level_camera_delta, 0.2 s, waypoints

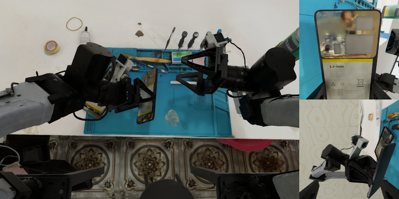R 83 421 202, -98 1 17, 0 100 -3, 94. L -17 499 148, 77 63 2, 63 -77 5, 68. Camera 587, 0 96 29, 100 0 0

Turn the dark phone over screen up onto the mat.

R500500500500500500501 L527439516506504461488
